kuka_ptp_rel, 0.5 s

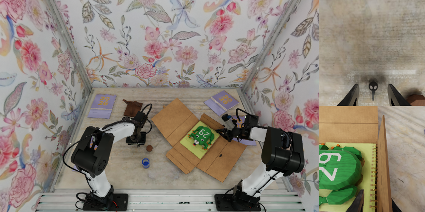R joints -18 101 46 -7 -47 -53, 371 -293 50, 53 61 -59, 74 -67 -2, 26. L joints -23 100 57 -38 -4 -22, 303 182 20, 18 0 -98, -2 -100 0, 42. Camera -136 65 878, 64 -1 -77, 0 -100 1

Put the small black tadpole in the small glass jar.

R: GRIP(25.7)
L: PTP_REL {A1 0.13, A2 0.01, A3 -0.77, A4 0.83, A5 0.02, A6 0.13}
L: GRIP(41.5)
